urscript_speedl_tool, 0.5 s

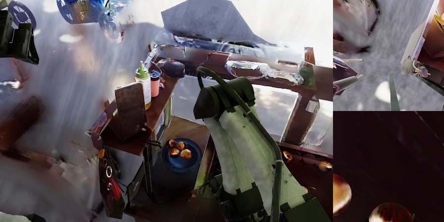R 208 785 298, 29 94 17, 44 3 -90, 36. L -295 238 388, -2 88 47, 100 1 2, 92. Camera 542, -2 70 72, 100 3 0

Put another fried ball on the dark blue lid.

speedl(in_tool([-0.016, -0.093, -0.093, 0.19, -0.12, -0.58]), a=5) # right
rq_move(159) # right
speedl(in_tool([0.000, 0.000, 0.000, 0.00, 0.00, 0.00]), a=5) # left
rq_move(0) # left
